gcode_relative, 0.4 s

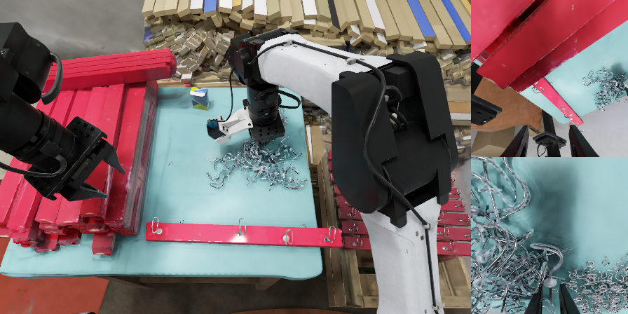R 404 -53 26, 1 -9 -100, 98 20 -1, 19. L 231 203 173, 0 -29 -96, 83 -53 16, 42. Camera 56 5 569, 48 1 -88, 1 -100 0

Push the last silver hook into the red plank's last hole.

T1 G91 G1 X-0.1 Y0.0 Z-1.4 A0.0 B0.0 C0.0 S12.0
